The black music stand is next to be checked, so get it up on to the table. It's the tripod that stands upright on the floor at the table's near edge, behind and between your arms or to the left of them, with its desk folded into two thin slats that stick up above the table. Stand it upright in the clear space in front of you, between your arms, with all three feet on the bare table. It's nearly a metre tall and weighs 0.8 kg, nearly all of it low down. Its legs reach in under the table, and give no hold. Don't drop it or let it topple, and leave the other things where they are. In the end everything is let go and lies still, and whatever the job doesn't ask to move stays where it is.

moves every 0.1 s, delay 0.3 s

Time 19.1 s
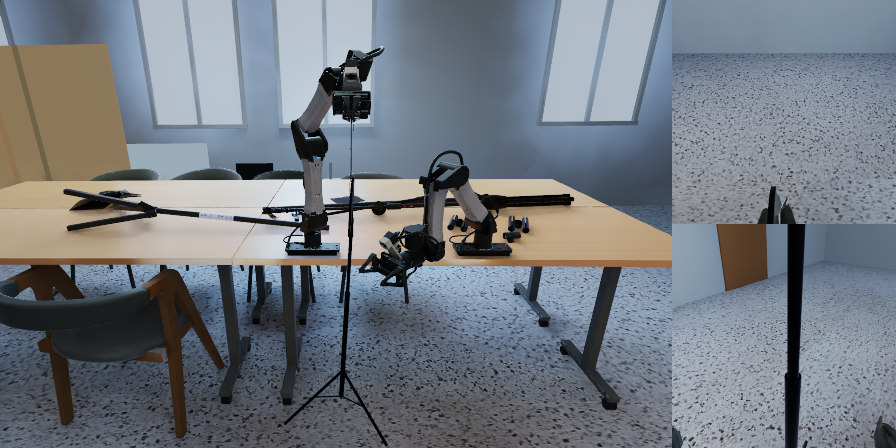C519 R522634508417509446445500584092 L508519502494534406400500506003

R495503499 L502501500
R495503499
R496503500
R498503500
hold
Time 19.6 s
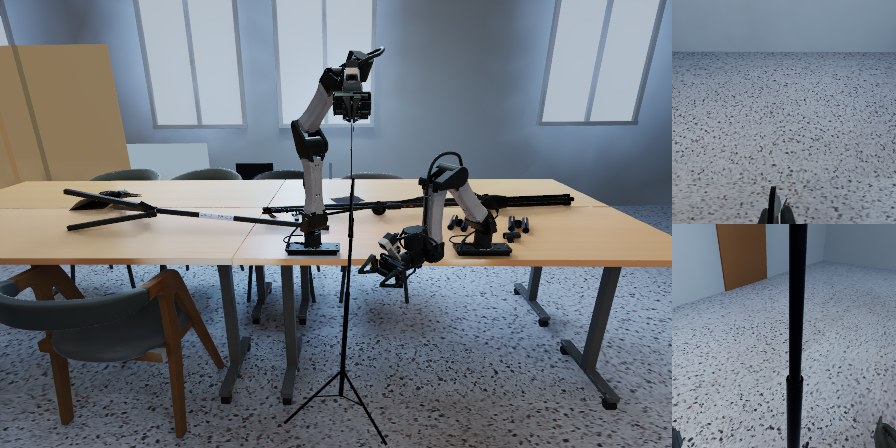C519 R521634507416509446446500584092 L509519502495535406400499506003

hold
hold
hold
R493511497499500500477
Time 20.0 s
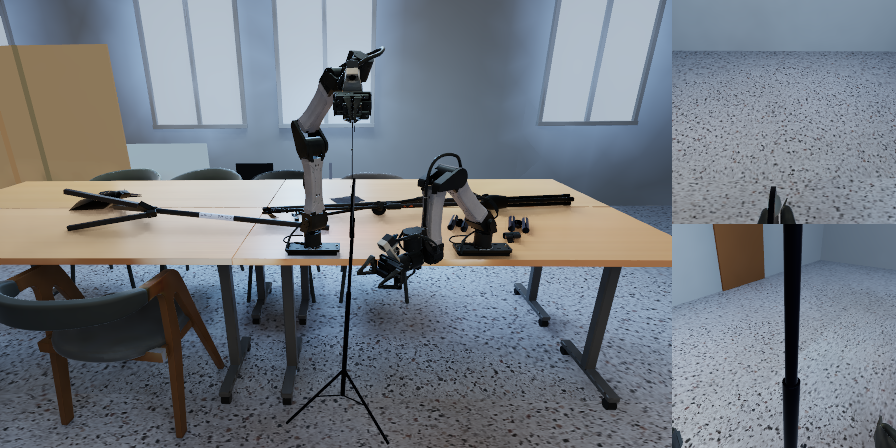C519 R521635507416509447447499585092 L509519502495535407400500505003

R486521493499500500477
R481533491500500499489
R479535491
R480527492
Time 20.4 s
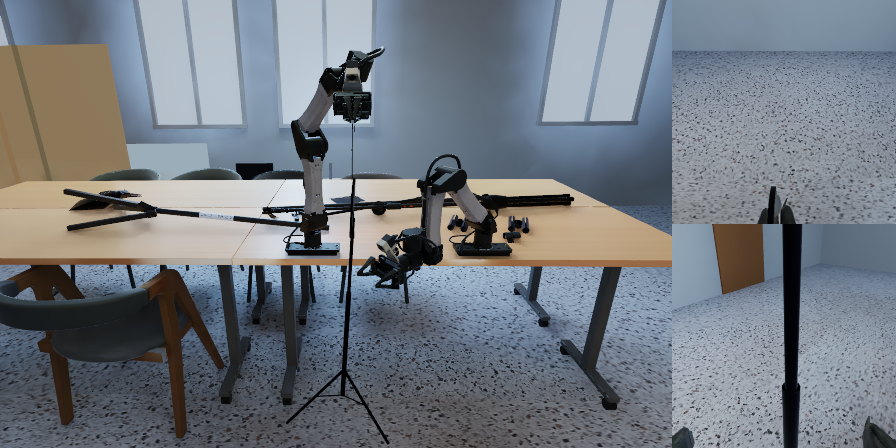C519 R518637506416508447447500585070 L509519502495535407400500505003

R480521492
R481518492
R483517493
R486517494
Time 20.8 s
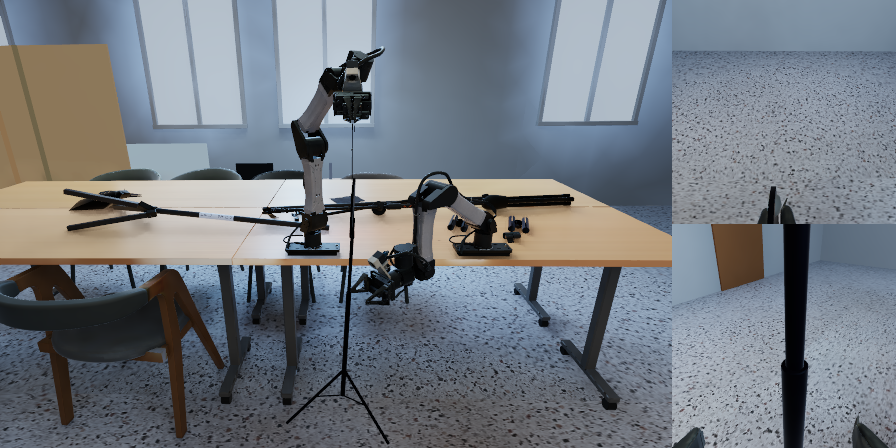C519 R512648502416507447447500585070 L509519502495535407400500505003

R489514496
R490511497
R491509498
R492508498
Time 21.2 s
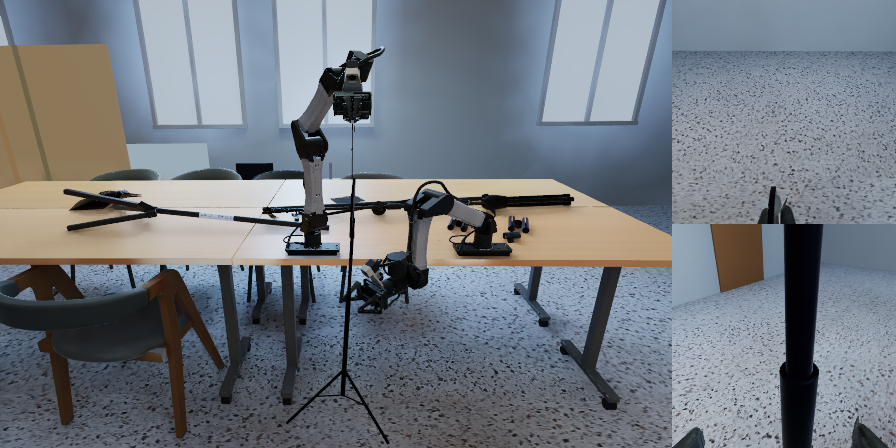C519 R506652499415507447447500585070 L509519502495535407400500505003

R493508499
R493508499
R492508499
R494507500
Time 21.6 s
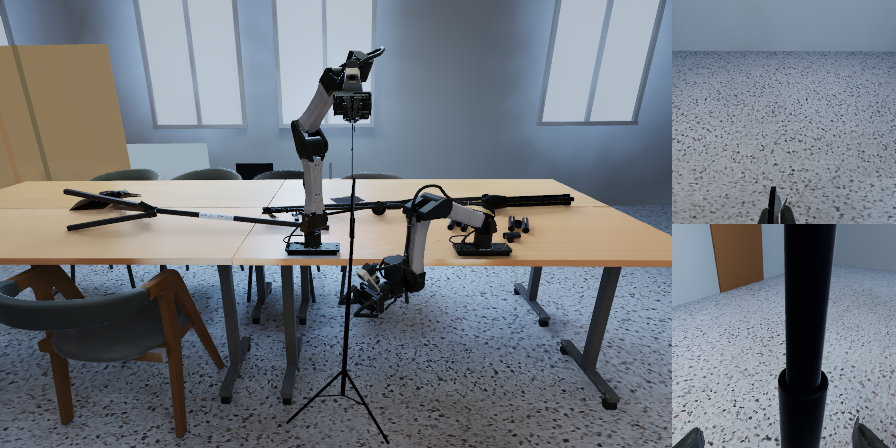C519 R504653497415507447447500585070 L509519502495535407400500505003

R497506502
R499505503
R499505503
R499505503
